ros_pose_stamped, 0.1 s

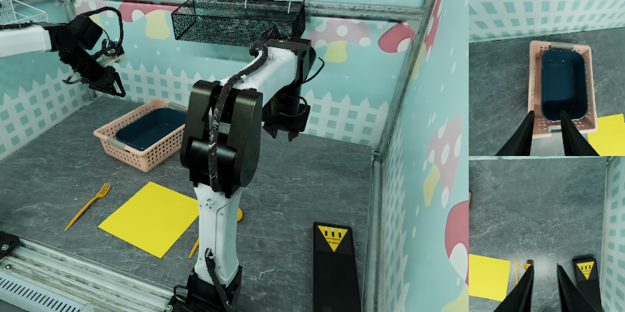R 390 -329 212, 39 7 -92, 3 -100 -6, 32. L 475 207 195, 51 -24 -83, -23 -96 14, 39. Camera -298 -460 656, 76 28 -59, 35 -94 0
right_pose: {position: {x: 0.3895, y: -0.3287, z: 0.2121}, orientation: {x: -0.979, y: -0.007, z: -0.199, w: 0.032}}
right_gripper: {position: 0.0316}
left_pose: {position: {x: 0.4753, y: 0.2066, z: 0.1953}, orientation: {x: 0.952, y: -0.090, z: 0.276, w: 0.098}}
left_gripper: {position: 0.0389}

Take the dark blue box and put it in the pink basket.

right_pose: {position: {x: 0.3895, y: -0.3286, z: 0.2121}, orientation: {x: -0.979, y: -0.007, z: -0.200, w: 0.032}}
right_gripper: {position: 0.0320}
left_pose: {position: {x: 0.4677, y: 0.2095, z: 0.1897}, orientation: {x: 0.958, y: -0.090, z: 0.257, w: 0.094}}
left_gripper: {position: 0.0401}
